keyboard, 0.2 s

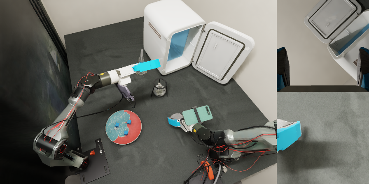R 224 928 412, -20 76 62, 95 0 31, 104. L 51 586 534, 87 13 47, -41 72 57, 128. Camera 962, -1 84 54, 100 2 0

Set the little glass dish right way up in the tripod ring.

R> x12
